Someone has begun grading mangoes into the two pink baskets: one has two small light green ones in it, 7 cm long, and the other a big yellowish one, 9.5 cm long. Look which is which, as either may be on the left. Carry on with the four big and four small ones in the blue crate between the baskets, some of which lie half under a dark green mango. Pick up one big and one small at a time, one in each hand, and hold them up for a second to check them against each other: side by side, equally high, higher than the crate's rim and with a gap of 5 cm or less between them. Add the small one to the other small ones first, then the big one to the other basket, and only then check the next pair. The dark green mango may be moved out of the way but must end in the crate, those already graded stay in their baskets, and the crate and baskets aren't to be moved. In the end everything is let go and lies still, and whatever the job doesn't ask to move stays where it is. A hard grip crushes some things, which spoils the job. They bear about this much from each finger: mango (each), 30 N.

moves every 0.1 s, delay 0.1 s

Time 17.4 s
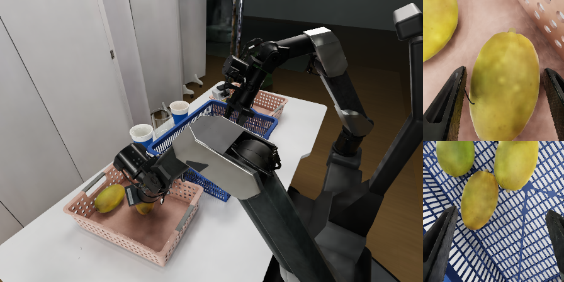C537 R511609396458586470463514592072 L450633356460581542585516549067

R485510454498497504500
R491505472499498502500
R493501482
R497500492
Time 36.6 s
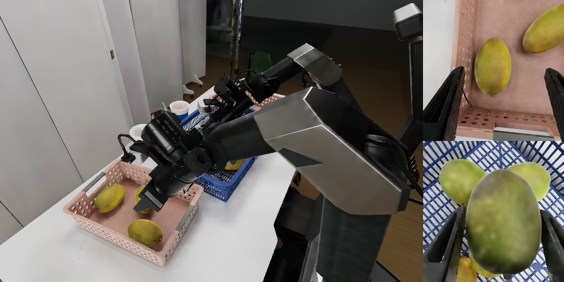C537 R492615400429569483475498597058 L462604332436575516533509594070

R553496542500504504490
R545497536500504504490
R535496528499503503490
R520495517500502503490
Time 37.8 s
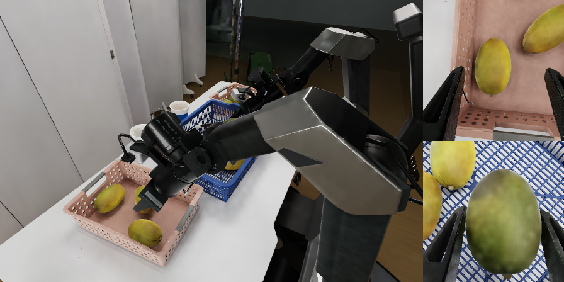C537 R515615418425566488481497598057 L462604332436575516533509594070

R499497501
hold
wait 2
R497507499
R494515499
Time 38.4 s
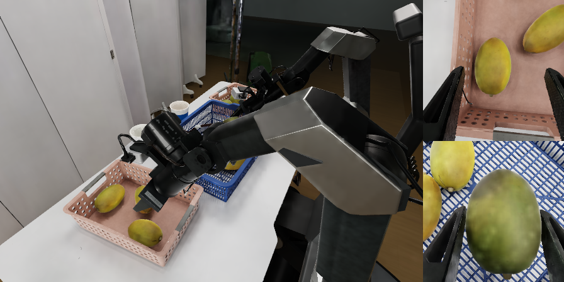C537 R514614418424564488481497598057 L462604332436575516533509594070

R491531499499500500490
R489544499
R491543499
R494536499500501498490
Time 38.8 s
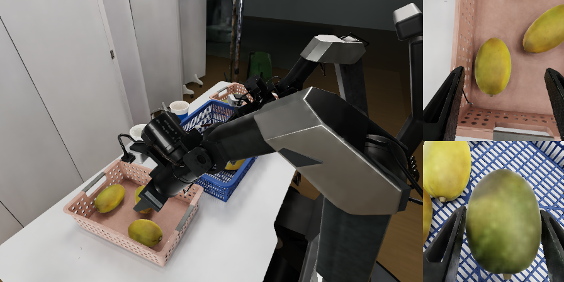C537 R510623418423563487481497598057 L462604332436575516533509594070

R496522499
R498515499
R500511499500500499514
R501508499500500499513
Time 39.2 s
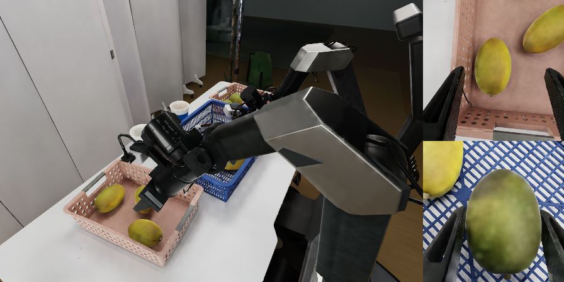C537 R508631418423563487482497598059 L462604332436575516533509594070

R502507499500500498509
R503508499
R507499499501499498500
R510491499501498498500
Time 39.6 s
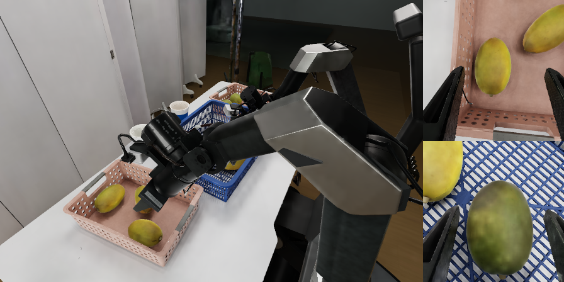C537 R508630418422562487482497598069 L462604332436575516533509594070

R503478487506490498500
R495472475510483499500
R479472457513475500509
R469477445515469499509
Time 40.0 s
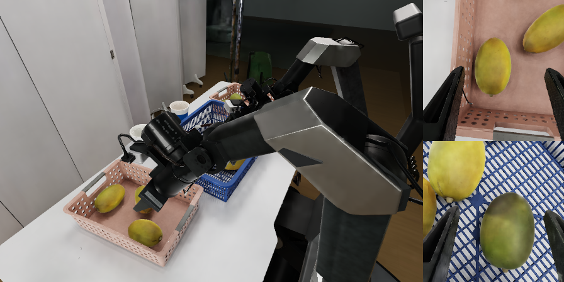C537 R507621412426564481465487593070 L462604332436575516533509594070

R467486446514471498505
R471494452513475498500
R479499466509483498500
R485501475506489498500
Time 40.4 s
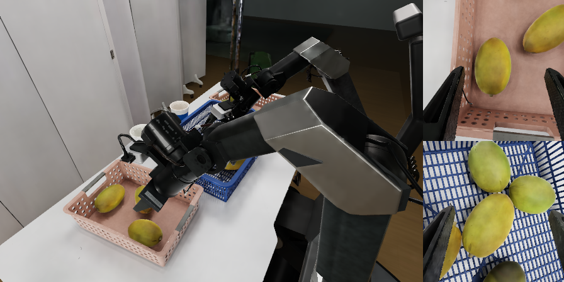C537 R496613394435568467434470569077 L462604332436575516533509594070

R493505486504493498500
R496506491502496498500
R500507496501498497500
R501508497
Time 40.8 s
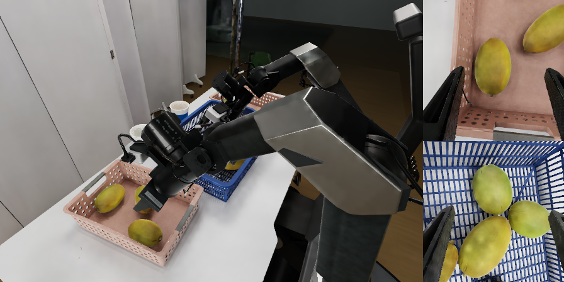C537 R492611388438570465428467562077 L462604332436575516533509594070

R502509499
R502509499
R502509499
R503509499
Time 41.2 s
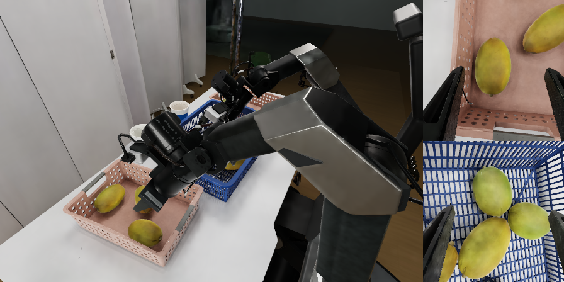C537 R492611388438570465428467562077 L462604332436575516533509594070

R502507499
R501504499
R501503500
hold
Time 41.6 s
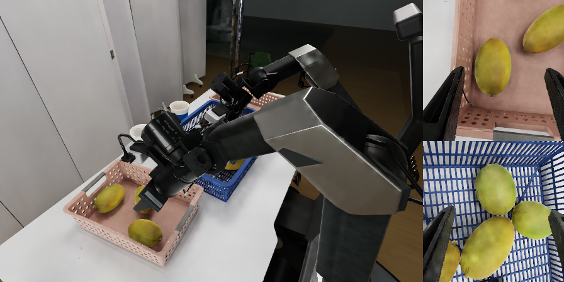C537 R492613388439571465428468561077 L462604332436575516533509594070

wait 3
R497505499
R494511498
R487525495501501501500
R482535494
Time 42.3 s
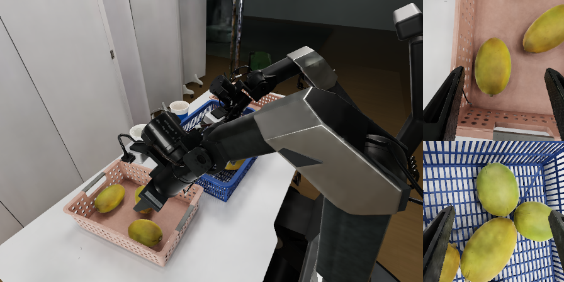C537 R491616388439571465428468561077 L462604332436575516533509594070

R481538493502500500500
R482536495
R485526496
R488519497
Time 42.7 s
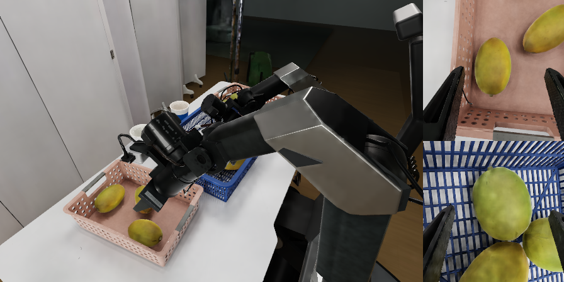C537 R484630385439572466428468561077 L462604332436575516533509594070

R491511498
R494507498
R496505499500501500493
R497503500500501500493
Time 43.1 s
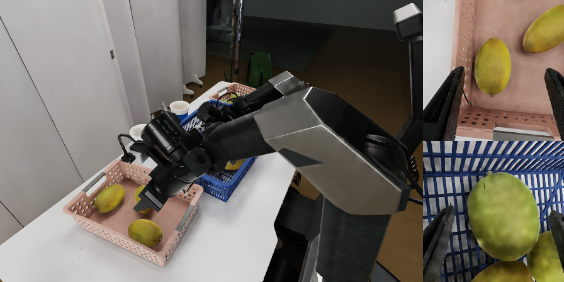C537 R482634384439572466428467561075 L462604332436575516533509594070

R498501500500500500486
R499500500500500500486
R499500500500501501486 L503500503500499499506
R499500500500501501486 L505499506500499498506
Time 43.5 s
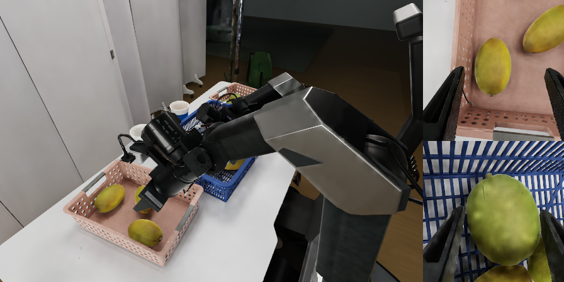C537 R481634384439571467428467561058 L462604332436576515532508594072

R500501500500500500486 L511499513501499496500
R500500500500500500493 L515499517501498494500
R501492501500500500493 L522499524501498492500
R503484501500500501493 L525498529501497491500
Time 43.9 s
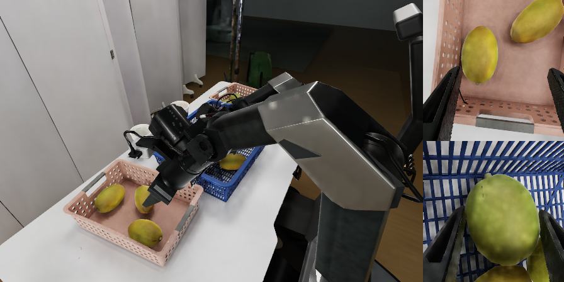C537 R481634384439572467428467561058 L467604336441580514530505595075

R508467506499502503490 L529498534502497490500
R513450511499503504490 L530499536502498490500
R522440524499508505490 L531499537502498489500
R529440536499512505490 L531500537502497489500
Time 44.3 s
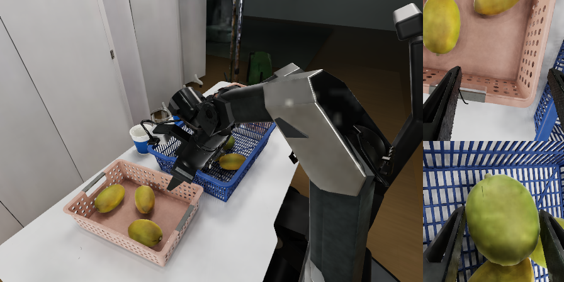C537 R486625387438572468430467563058 L479603348452587513524498597075

R537452547500514502490 L531501538502497489500
R540461550501515501490 L532502538502498488500
R541467552501516500490 L531504538503498488500
R542468552500516501490 L530506538503497489500
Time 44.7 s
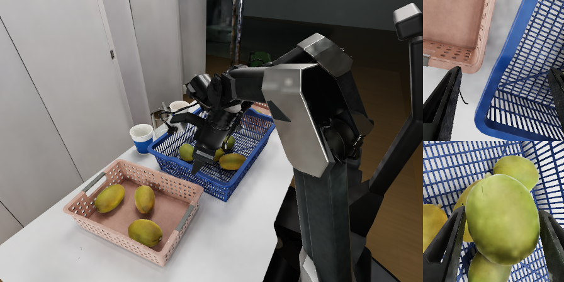C537 R500610404433572482443466575058 L491604362466593514517491598075

R540469550500516501490 L529509538503497489500
R538471548501515501490 L528511538504497488500
R530477538501512501490 L525513536504498489500
R523482529500509501490 L523513533503498490500
